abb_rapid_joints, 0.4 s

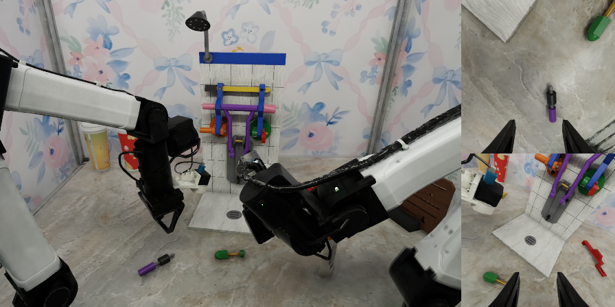R joints 85 69 33 -8 64 20, 169 -52 166, 92 24 -31, 34 -88 34, 39. L joints -40 82 59 -62 -3 17, 204 147 100, 10 -3 -99, -84 -54 -7, 49. Camera -317 18 484, 92 -2 -40, -2 -100 1
T_ROB_R: MoveAbsJ [85.0,69.3,33.3,-8.1,64.0,20.1], vmax, fine, tool0;
T_ROB_R: g_MoveTo 39.0;
T_ROB_L: MoveAbsJ [-39.6,81.7,59.2,-61.6,-2.5,17.3], vmax, fine, tool0;
T_ROB_L: g_MoveTo 48.8;

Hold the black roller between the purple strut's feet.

T_ROB_R: MoveAbsJ [84.8,69.1,32.5,-7.3,64.9,20.0], vmax, fine, tool0;
T_ROB_R: g_MoveTo 39.7;
T_ROB_L: MoveAbsJ [-40.1,83.2,55.6,-61.0,-0.6,12.6], vmax, fine, tool0;
T_ROB_L: g_MoveTo 49.2;
